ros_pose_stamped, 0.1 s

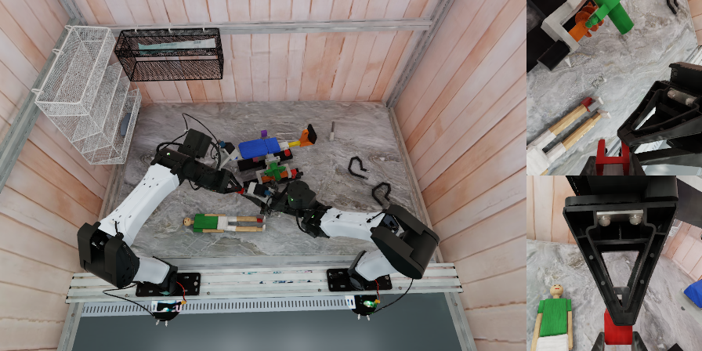R 232 48 190, 38 92 -12, 90 -33 27, 19. L 242 77 202, 2 -68 -74, -46 -66 59, 22. Camera -148 -5 966, 49 0 -87, -2 -100 -1
right_pose: {position: {x: 0.2317, y: 0.0479, z: 0.1898}, orientation: {x: -0.559, y: -0.499, z: -0.595, w: 0.289}}
right_gripper: {position: 0.0186}
left_pose: {position: {x: 0.2420, y: 0.0773, z: 0.2024}, orientation: {x: 0.906, y: -0.217, z: 0.095, w: 0.350}}
left_gripper: {position: 0.0219}

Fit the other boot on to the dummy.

right_pose: {position: {x: 0.2327, y: 0.0488, z: 0.1899}, orientation: {x: -0.559, y: -0.499, z: -0.595, w: 0.289}}
right_gripper: {position: 0.0336}
left_pose: {position: {x: 0.2426, y: 0.0773, z: 0.2018}, orientation: {x: 0.906, y: -0.219, z: 0.097, w: 0.349}}
left_gripper: {position: 0.0000}
